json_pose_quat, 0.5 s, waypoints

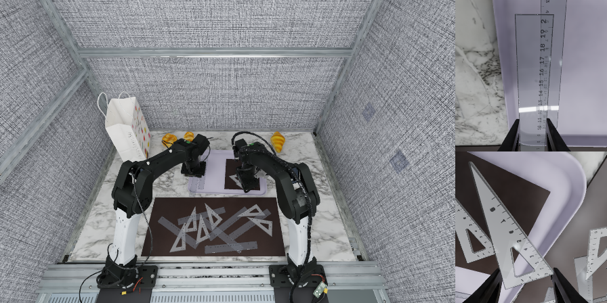R 347 -131 58, -1 6 -100, -94 -34 -1, 54. L 405 94 56, 18 2 -98, -9 -100 -4, 27. Camera -126 -52 876, 64 0 -77, -1 -100 0
{"right": {"position": [0.347, -0.131, 0.058], "rotation": [0.024, -0.818, 0.574, 0.020], "gripper": 0.054}, "left": {"position": [0.405, 0.094, 0.056], "rotation": [0.014, -0.995, 0.047, -0.087], "gripper": 0.027}}

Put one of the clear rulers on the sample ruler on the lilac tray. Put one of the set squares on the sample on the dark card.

{"right": {"position": [0.347, -0.130, 0.064], "rotation": [0.020, -0.788, 0.615, 0.027], "gripper": 0.043}, "left": {"position": [0.406, 0.097, 0.063], "rotation": [0.019, -0.995, 0.035, -0.088], "gripper": 0.016}}
